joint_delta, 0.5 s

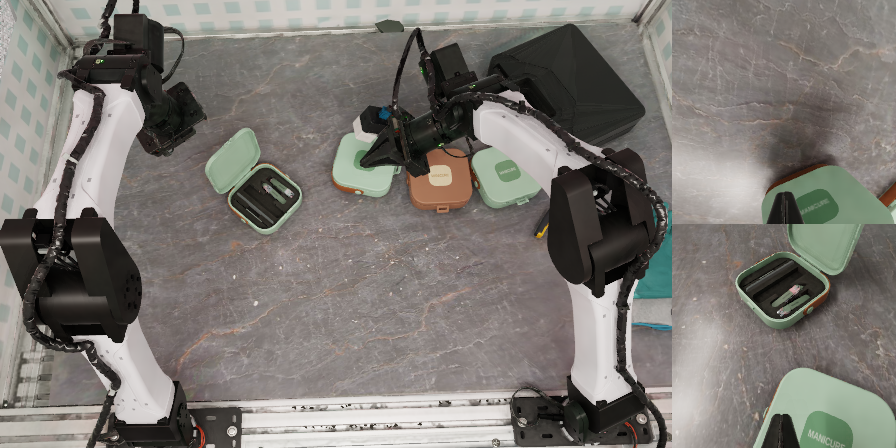R joints 22 127 101 -43 -52 -66, 403 -4 89, -10 81 -58, 99 12 -1, 0. L joints -1 114 102 -61 4 -32, 446 285 132, 29 -7 -95, 47 -86 21, 0. Camera -20 47 880, 37 1 -93, -3 -100 -2

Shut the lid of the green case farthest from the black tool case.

L504513471486571526500
